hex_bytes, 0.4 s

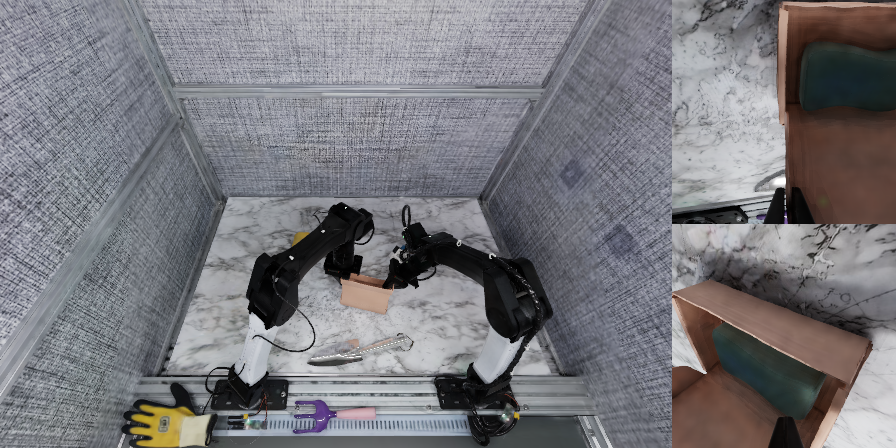R 159 815 414, -59 80 -11, 81 57 -16, 0. L 20 752 397, 0 98 -19, 97 -4 -22, 5. Camera 881, 0 77 64, 100 0 0

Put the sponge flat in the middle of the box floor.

78F8196B2AC19178AAFFF800800800800800800F2D
